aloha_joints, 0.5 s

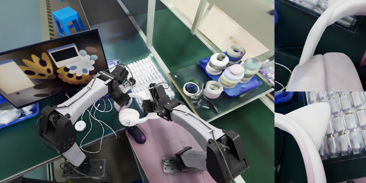R joints 26 71 45 -26 -1 20, 290 -95 120, 52 30 -80, 19 -95 -23, 61. L joints -33 97 85 -63 4 13, 306 45 151, 18 -19 -96, -72 -70 0, 53. Camera -110 -28 834, 57 -1 -82, -3 -100 -1
[-0.571, 1.687, 1.487, -1.096, 0.076, 0.221, 0.58, 0.461, 1.247, 0.790, -0.459, -0.019, 0.350, 0.66]

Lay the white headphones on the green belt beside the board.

[-0.572, 1.687, 1.486, -1.093, 0.076, 0.221, 0.16, 0.463, 1.247, 0.790, -0.455, -0.023, 0.349, 0.00]
